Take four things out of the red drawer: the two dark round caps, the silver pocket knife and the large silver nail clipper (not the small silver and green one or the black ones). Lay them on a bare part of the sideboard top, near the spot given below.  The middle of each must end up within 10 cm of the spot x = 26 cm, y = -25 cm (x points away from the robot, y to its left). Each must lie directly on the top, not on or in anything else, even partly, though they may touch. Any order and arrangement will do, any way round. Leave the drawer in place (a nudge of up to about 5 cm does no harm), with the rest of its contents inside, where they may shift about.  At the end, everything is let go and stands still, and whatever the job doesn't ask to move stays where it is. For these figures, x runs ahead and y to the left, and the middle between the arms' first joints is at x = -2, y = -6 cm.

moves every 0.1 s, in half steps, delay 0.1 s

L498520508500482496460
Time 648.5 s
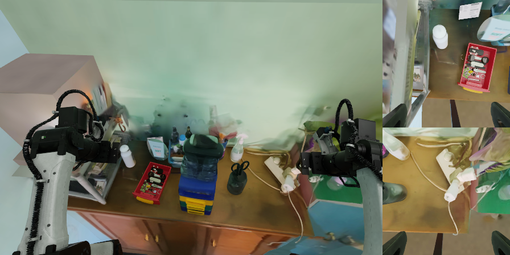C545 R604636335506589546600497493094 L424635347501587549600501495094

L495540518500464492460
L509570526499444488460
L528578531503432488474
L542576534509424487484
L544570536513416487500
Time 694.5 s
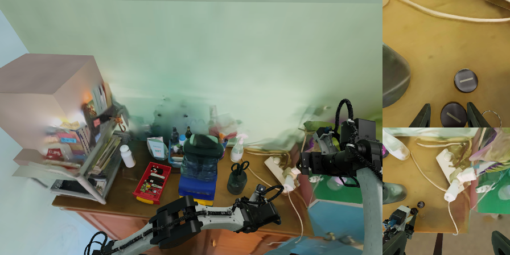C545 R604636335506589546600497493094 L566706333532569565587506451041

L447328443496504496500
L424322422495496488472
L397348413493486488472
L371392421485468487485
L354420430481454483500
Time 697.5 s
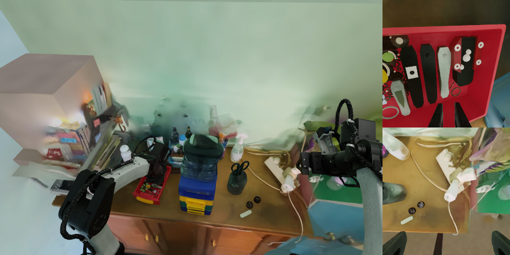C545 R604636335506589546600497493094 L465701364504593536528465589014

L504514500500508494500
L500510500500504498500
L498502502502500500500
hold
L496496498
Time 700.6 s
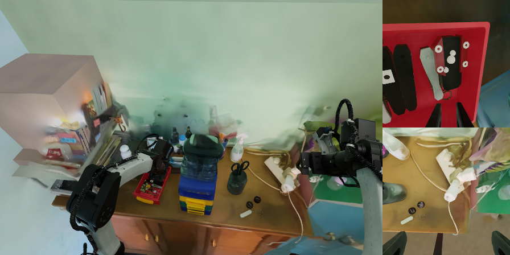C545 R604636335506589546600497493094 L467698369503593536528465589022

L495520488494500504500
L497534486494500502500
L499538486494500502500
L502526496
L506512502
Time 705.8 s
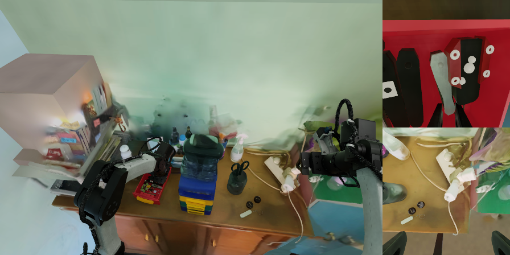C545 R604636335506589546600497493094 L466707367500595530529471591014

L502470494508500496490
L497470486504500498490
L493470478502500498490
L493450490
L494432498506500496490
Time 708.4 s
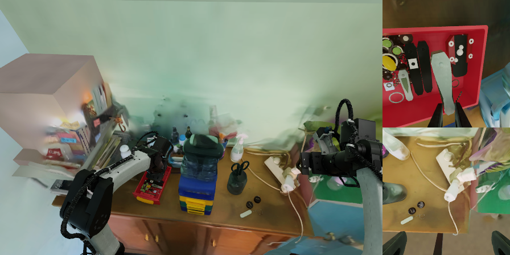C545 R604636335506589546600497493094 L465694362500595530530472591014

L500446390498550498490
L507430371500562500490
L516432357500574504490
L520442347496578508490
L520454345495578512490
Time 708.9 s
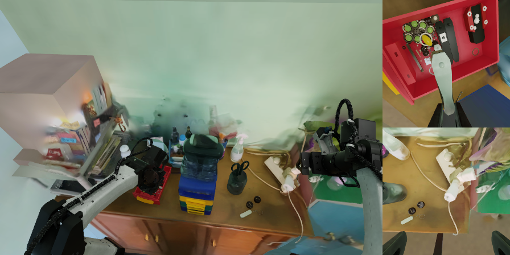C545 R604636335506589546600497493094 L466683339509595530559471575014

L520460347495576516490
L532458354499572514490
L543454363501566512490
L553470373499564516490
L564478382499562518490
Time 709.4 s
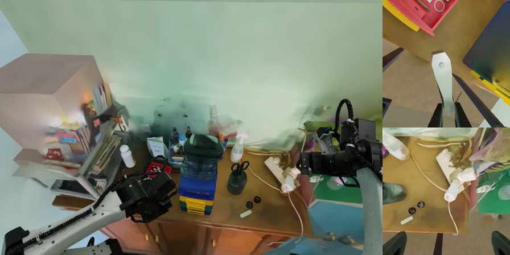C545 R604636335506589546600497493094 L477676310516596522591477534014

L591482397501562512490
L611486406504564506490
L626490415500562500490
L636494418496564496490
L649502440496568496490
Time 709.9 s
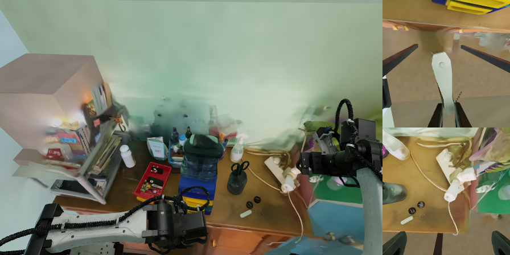C545 R604636335506589546600497493094 L497677289513598513599488491014

L660508453496572494490
L664514487496574494490
L661518511496576494490
L643524542494580498490
L620528568494582502490
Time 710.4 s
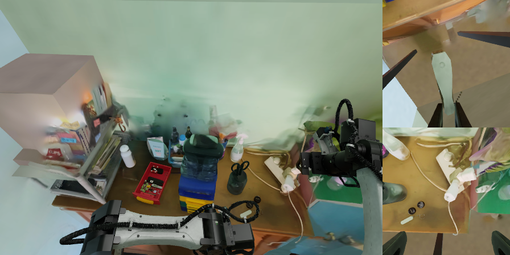C545 R604636335506589546600497493094 L527684287513599504587491451014

L597528593494584504490
L582526604494588504490
L558528613494574504490
L539532618494560504490
L524540601496540500490
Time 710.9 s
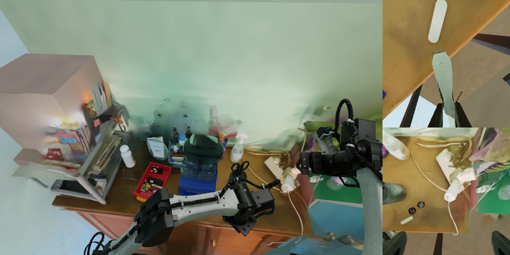C545 R604636335506589546600497493094 L546693311512599500561493421014

L521546583496528494490
L506550538494520498490
L505550510494516498490
L510538497494512494490
L510532495494508494490
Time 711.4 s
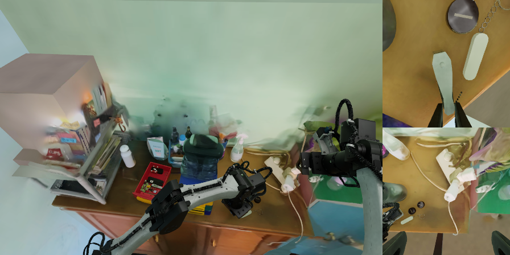C545 R604636335506589546600497493094 L544703322508600498554494416014

L512520497498504496490
L514514499504500496490
L510514499502500498514
L508512498500500498510
L508508498500500498508
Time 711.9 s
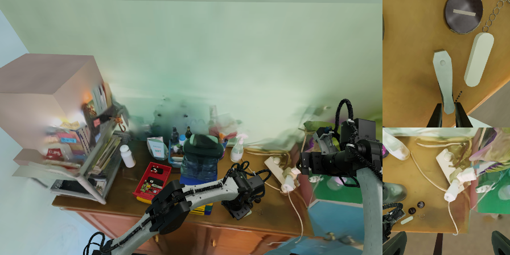C545 R604636335506589546600497493094 L545705322509600498553493416025

L506508498
L506508498
L506508498
L504508496
L504508496
L504508496
L504508498
L506508498
L504506498
L504506498
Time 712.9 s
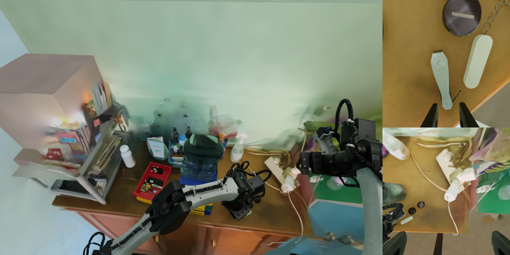C545 R604636335506589546600497493094 L546705322509600498553493416024

L504506498
L504506498
L504506498
L504506498
L504506498
L502506498
L502506498
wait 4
L500448494504500492500
L499396488509500481500
L492356464516500471535
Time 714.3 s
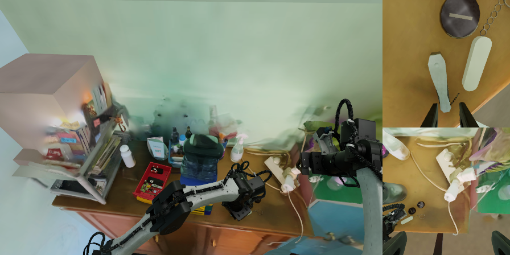C545 R604636335506589546600497493094 L545706321509600498554494416024

L489316445524500459535
L485318445522500463519
L484344457516498471500
L489406485511496483500
L484456501506494496500
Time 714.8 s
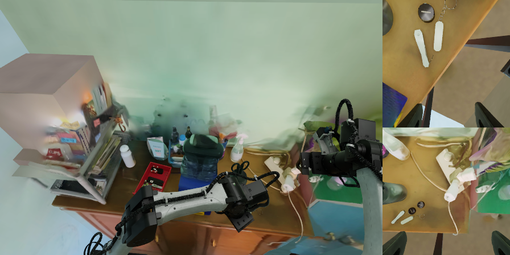C545 R604636335506589546600497493094 L543680310526596506550492414059

L493490510504494500500
L503504510
L503502510
L503502510
L503500510
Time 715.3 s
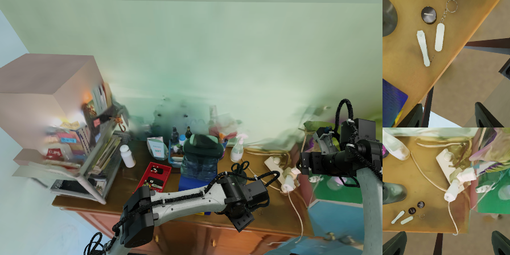C545 R604636335506589546600497493094 L543681310525597507552493415059

L502496508
L503496510
L503496510
L502496508
L502496508
L502496508
L502496508
L502496508
L502494508
L500496506
L500496504
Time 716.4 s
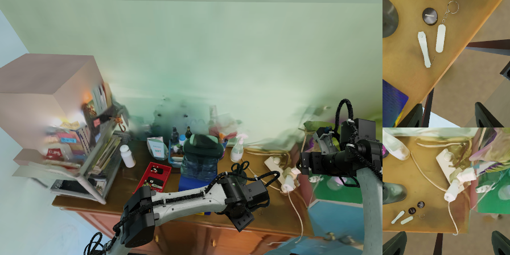C545 R604636335506589546600497493094 L543681310525596508552494415059

L500496504
L500494504
L500494504
L500494504
L500494504
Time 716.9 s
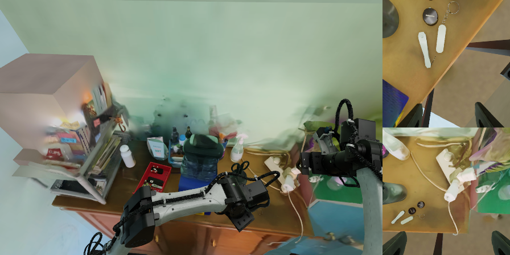C545 R604636335506589546600497493094 L543681311525596508552494415059

L500494504
L500496504
L500494502
L500494502
L500496502
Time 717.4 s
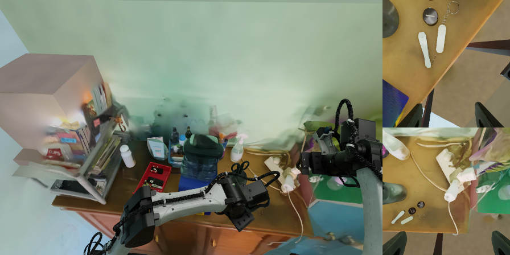C545 R604636335506589546600497493094 L543681311525596509552494415059

L500494502
L500496502
L500496502
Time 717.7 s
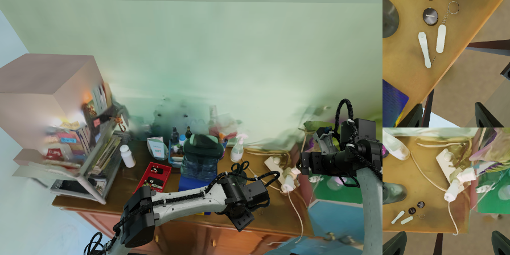C545 R604636335506589546600497493094 L543681311525596509552494415059

L500494502
L500494500
L500496500
L500496502
L500496502
L500494502
done
